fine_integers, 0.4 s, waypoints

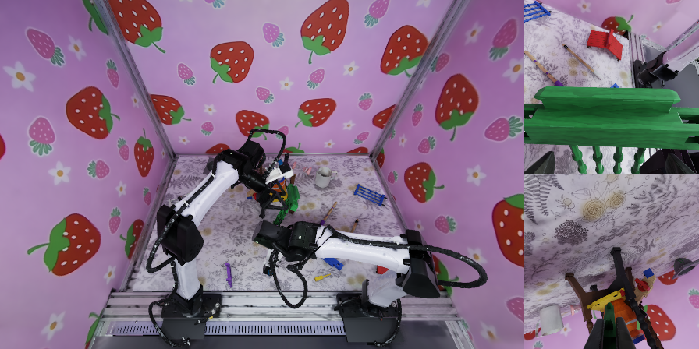R 194 15 178, 58 17 -80, 20 92 34, 10. L 270 -12 275, -26 -79 -55, -91 2 41, 84. Camera -124 55 882, 64 0 -77, 0 -100 -1
19362,1518,17775,3895,25042,3587,963,26995,-1192,27542,16829,-13863,4251,8422

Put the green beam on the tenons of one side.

18836,1463,18507,4020,25051,3664,0,27927,2082,29109,16821,-13784,3983,8492
